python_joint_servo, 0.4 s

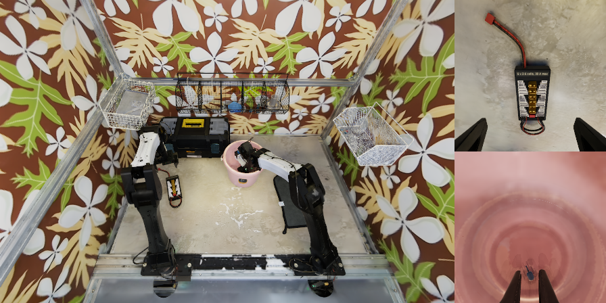R joints 32 130 102 -45 0 -1, 425 -32 33, 24 15 -96, 54 -84 0, 15. L joints 8 122 113 -82 1 -10, 402 365 126, -2 -1 -100, 30 -95 0, 89. Camera -117 66 894, 63 0 -78, 0 -100 0
right.servo_j([0.553, 2.262, 1.777, -0.777, -0.008, -0.019])
right.gripper.move(0.015)
left.servo_j([0.133, 2.129, 1.966, -1.424, 0.016, -0.172])
left.gripper.move(0.089)

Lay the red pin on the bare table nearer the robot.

right.servo_j([0.554, 2.233, 1.863, -0.895, -0.007, -0.019])
right.gripper.move(0.014)
left.gripper.move(0.088)
